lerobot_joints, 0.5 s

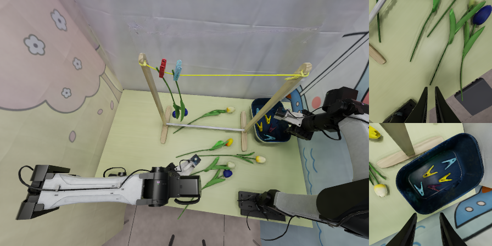R joints -20 93 77 -65 -10 -86, 315 -388 140, 20 12 -97, 91 -40 14, 42. L joints -83 79 59 -61 -12 -39, 69 56 121, 23 -13 -97, -67 -74 -6, 16. Camera 58 9 730, 36 9 -93, 12 -99 -5
{"right_j1.pos": -19.5, "right_j2.pos": 93.0, "right_j3.pos": 77.1, "right_j4.pos": -65.4, "right_j5.pos": -10.1, "right_j6.pos": -85.8, "right_grip.pos": 45, "left_j1.pos": -82.9, "left_j2.pos": 78.9, "left_j3.pos": 59.3, "left_j4.pos": -61.2, "left_j5.pos": -12.1, "left_j6.pos": -39.0, "left_grip.pos": 16}

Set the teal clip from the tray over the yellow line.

{"right_j1.pos": -15.7, "right_j2.pos": 97.5, "right_j3.pos": 74.6, "right_j4.pos": -63.4, "right_j5.pos": -7.0, "right_j6.pos": -97.8, "right_grip.pos": 45, "left_j1.pos": -98.6, "left_j2.pos": 88.1, "left_j3.pos": 55.4, "left_j4.pos": -44.5, "left_j5.pos": -24.1, "left_j6.pos": -54.5, "left_grip.pos": 16}
